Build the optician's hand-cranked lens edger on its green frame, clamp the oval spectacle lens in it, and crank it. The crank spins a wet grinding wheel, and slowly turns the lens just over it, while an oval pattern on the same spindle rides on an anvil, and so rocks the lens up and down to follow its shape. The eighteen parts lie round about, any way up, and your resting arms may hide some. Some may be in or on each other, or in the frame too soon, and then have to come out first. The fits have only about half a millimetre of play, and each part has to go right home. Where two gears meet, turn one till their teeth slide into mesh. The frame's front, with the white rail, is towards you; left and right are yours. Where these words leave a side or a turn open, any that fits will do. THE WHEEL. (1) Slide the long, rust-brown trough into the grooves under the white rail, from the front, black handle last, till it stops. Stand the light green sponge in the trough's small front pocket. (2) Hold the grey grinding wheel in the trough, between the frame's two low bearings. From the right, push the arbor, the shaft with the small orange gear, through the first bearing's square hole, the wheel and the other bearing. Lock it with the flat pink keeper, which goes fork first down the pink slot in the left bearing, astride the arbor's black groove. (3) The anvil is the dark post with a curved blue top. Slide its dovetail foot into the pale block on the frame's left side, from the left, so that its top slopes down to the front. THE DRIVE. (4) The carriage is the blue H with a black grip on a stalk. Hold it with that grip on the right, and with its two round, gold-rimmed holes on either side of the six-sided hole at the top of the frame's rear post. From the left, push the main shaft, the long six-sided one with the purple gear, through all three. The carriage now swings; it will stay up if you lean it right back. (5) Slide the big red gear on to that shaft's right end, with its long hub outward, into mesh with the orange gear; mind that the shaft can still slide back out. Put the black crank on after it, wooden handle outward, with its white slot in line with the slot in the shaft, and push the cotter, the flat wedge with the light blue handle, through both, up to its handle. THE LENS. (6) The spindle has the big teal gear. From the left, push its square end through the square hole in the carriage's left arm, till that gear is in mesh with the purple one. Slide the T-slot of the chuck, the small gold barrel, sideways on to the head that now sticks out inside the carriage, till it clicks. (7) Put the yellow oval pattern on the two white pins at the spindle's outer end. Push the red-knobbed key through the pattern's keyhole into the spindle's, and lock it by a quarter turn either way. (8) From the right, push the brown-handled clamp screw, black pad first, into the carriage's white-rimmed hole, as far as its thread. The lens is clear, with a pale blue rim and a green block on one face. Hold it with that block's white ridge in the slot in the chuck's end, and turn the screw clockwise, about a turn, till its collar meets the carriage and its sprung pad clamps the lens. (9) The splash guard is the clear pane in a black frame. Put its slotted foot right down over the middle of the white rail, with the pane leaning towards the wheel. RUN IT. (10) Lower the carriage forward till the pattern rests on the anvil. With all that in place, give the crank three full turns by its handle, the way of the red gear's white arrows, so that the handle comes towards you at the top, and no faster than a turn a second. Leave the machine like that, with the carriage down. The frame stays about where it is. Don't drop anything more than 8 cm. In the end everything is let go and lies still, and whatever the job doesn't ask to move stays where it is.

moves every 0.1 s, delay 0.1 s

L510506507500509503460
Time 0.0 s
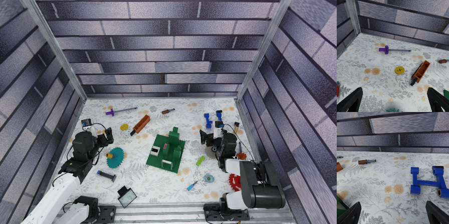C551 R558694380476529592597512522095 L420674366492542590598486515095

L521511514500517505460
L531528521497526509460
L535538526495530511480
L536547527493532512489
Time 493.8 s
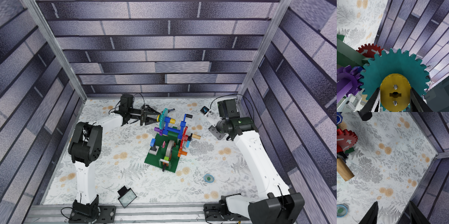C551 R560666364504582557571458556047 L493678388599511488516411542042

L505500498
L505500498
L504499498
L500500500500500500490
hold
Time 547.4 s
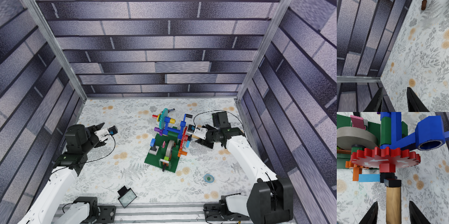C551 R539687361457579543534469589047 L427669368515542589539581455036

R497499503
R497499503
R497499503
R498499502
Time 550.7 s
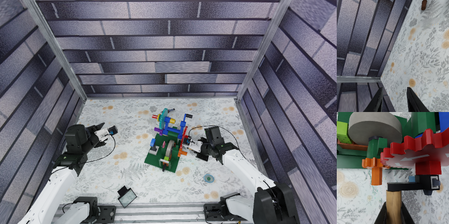C551 R535701351458580543534470589019 L427669368515542589539581456036

R499508510505500502490
R499507510505500502490
R499506509504500502490
R499506507504500501490
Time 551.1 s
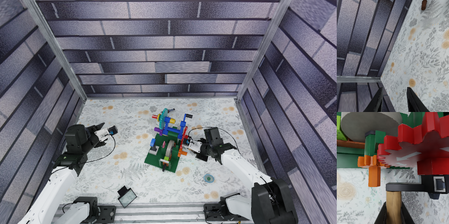C551 R535704352459580543534470589019 L427669368515542589539581456036

R499507507503499501490
R500506506503499501490
R500505505
R499502503503499502490
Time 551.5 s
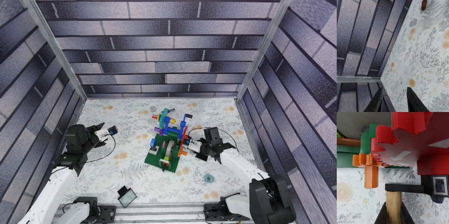C551 R536706354459581543535470589019 L427669368515542589539581456036

R498501502503499502490
R498501502503499502490
R498501502503499502490
R498501502503499502490
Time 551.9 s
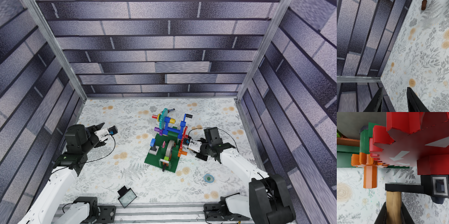C551 R536706354459580543535470589019 L427669368515542589539581456036

R498501501
R498500501
R498499500
R498499499
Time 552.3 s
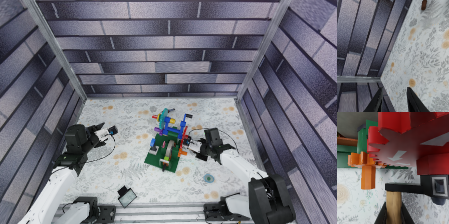C551 R536707354458579545534468588019 L427669368515542589539581456036

R498499499
R498499499
R499498499
R499498499
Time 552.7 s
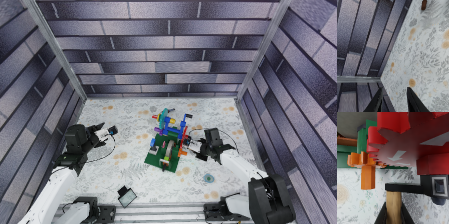C551 R536707354458579545535468588019 L427669368515542589539581456036

R499499499
R499498499
R499499500
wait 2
L511502510499502495512
R500500501 L522505520499505490512
R500500501500500500522 L535516534494508485506
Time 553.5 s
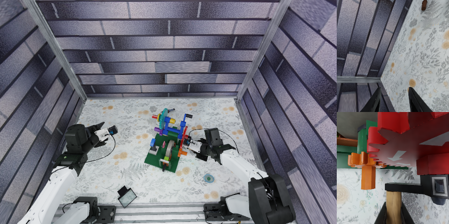C551 R536707354458579545535468588019 L428669370516542589540580455048

R500500500500500500522 L545524541491510482500
R500500501500500500519 L550529544489511481500
R504502502501502498500 L551529543489511481500
R505502502501502497500 L550529542489511480500
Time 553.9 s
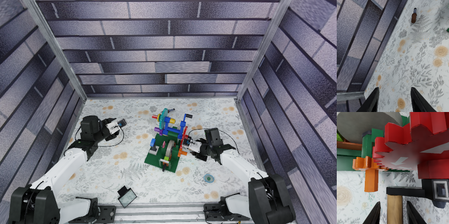C551 R534706354455578544534470589040 L441681383532550580546566440048

R505502502500502497500 L550530542488511480500
R511498490497501496500 L551532540486512481500
R516493479494500495500 L552534539485512481500
R524482476494503495500 L552535537484512481500
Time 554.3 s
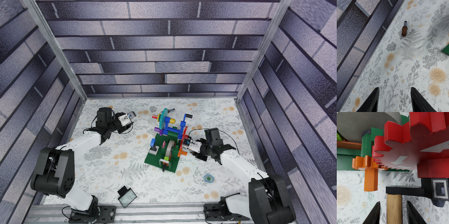C551 R536705352456579543533470589040 L455692399549553569549549428048

R530473479495506494500 L551536535483512481500
R542465490497514492500 L551539534482512482500
R552461498499519489500 L551541532481512482500
R555463501500522488500 L549543529480512483500
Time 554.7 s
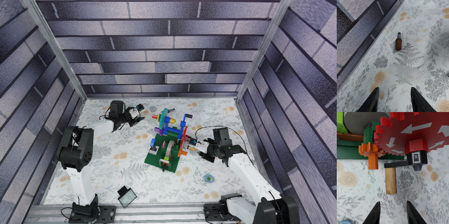C551 R547694350465580549542466584040 L468701414565551557547532418048

R552465501500521488500 L547545525479511484500
R545469499499518490500 L541544520480510487500
R541471500499517492500 L537542516481509488500
R535475500499515493500 L532538510482508491500
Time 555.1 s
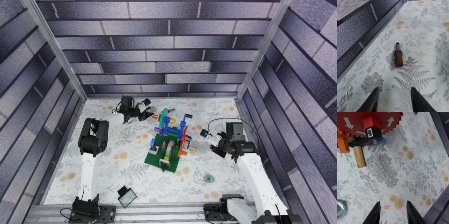C551 R561683353483580558555459573040 L480710427576546545543516411048

R530478500500512494500 L528536508484507492500
R523482500500510496500 L523532504487506495500
R519485501500508497500 L519530502489505496500
R512489500500505498500 L513527495490504498500
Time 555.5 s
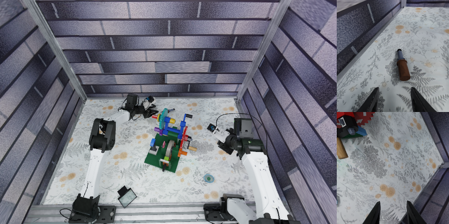C551 R568677354492579561560455566040 L486714434581542540540509409048

R508493500499504498500 L510525491490503499500
R505496499498503499500 L508524488490502500500
R504497499 L507523489491502500500
R504496500 L507523489492502500500
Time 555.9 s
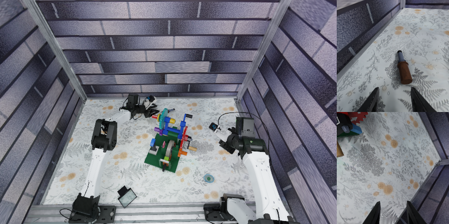C551 R569676354494579561560454565040 L487714435582542538539507408048

R504497500 L507523489492502500500
R503497500 L506521490493502501500
R502499499 L504516492495501501500
L502508496
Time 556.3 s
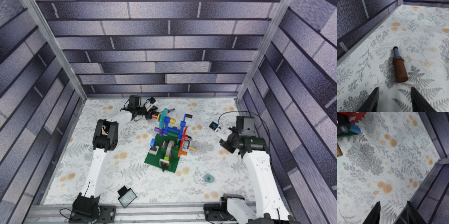C551 R570675354495580560561455565040 L489720432583545534537501407048

hold
hold
L498499501
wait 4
L501502503499495503500
L504504505498490505500
L508504504497488507500
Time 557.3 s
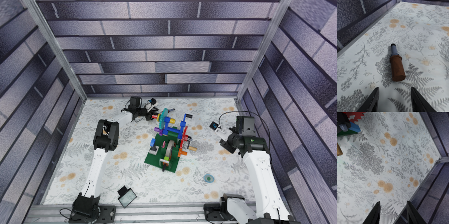C551 R570676354495580560562455565040 L489722432581547535540500408048

L513500503498489507500
L515493504500492505500
L514490505500494504500
L512492507500495503500
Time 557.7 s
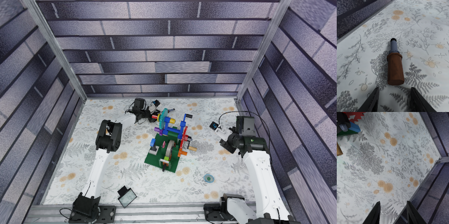C551 R570676354495580560562455565040 L493725431577552538545499411048

L513495508500496502500
L514497510502497501500
L512504510
L507509507
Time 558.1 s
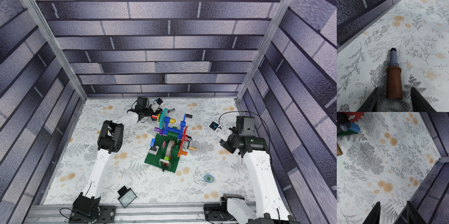C551 R570676354495580560562455565040 L497723433576551540546501411048

L503508504
L501503503
L501500504
L501499504
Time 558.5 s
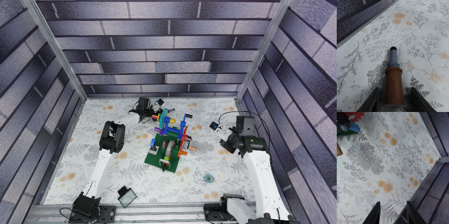C551 R570676354495580560562455565040 L498725433576552540547500412048

L501499504
L501499503501499501460
L502501502501500501460
L501503501500500501472
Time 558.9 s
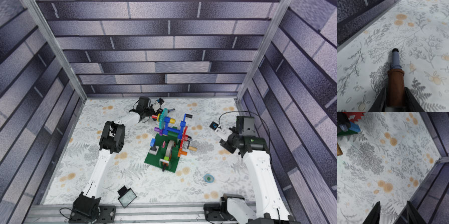C551 R570676354495580560562455565040 L498724434575552541548501412022

L500503500500500500479
L500503499500500500479
L499503499500500500479
L499503499
L499503499
L499496498499500501490
L499489496498500501490
L499482496
L499474497
L499469497
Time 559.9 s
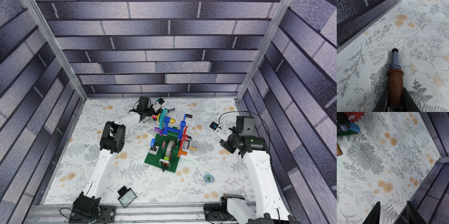C551 R570676354495580560562455565040 L498724435575552541548501412022

L499465499500500500490
L499466500
L499466501
L499466502
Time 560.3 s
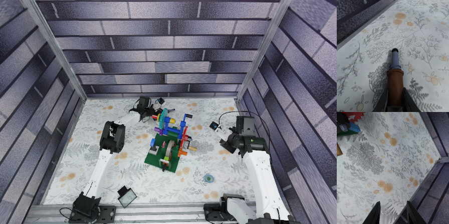C551 R570676354495580560562455565040 L498724434574554540548499412022

L499467502503500499490
L499467503503500499490
L500467503503500499490
L500468504504500499490
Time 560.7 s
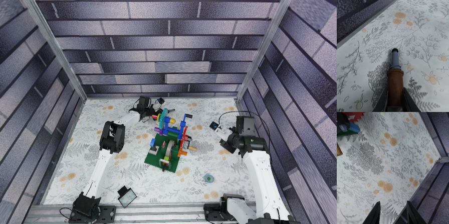C551 R570676354495580560562455565040 L498723433574556539548498412022

L501470505505500498490
L501476505505500498490
L501487504504500498490
L501498503
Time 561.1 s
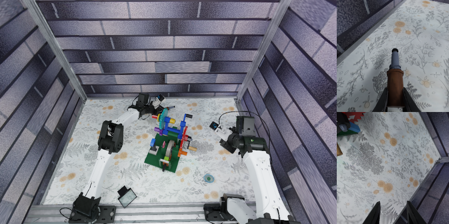C551 R570676354495580560562455565040 L498714434574553541548501412022

L500504502
L500505501
L500506500
L500507500
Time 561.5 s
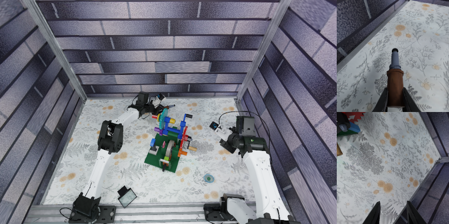C551 R570676354495580560562455565040 L498713435575552542548502412022

L500508499
L500508498
L500509498
L500509498
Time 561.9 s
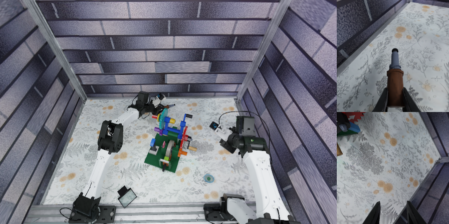C551 R570676354495580560562455565040 L499713435575551542548503412022

L500509497
L499508498
L499509498
L500507498
L500507498
L500507498
L491496498504492498490
L483485497510484494490
L468478481511475493490
L461449479518468491490
L454445471517465492490
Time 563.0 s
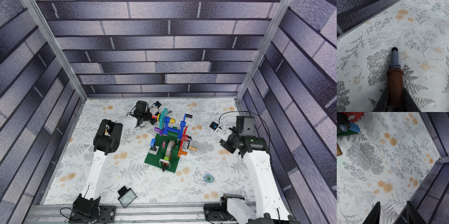C551 R570676354495580560562455565040 L489724422567554552562498422022

L455448470518465492490
L456452469518465492490
L455457466517464492490
L453459465516464492490
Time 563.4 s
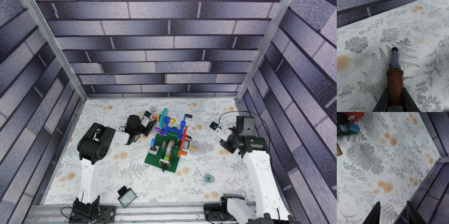C551 R570676354495580560562455565040 L474722404548551571583501444022

L451460464516463492490
L450461463516463492490
L449464462516463492490
L451468462515465493490
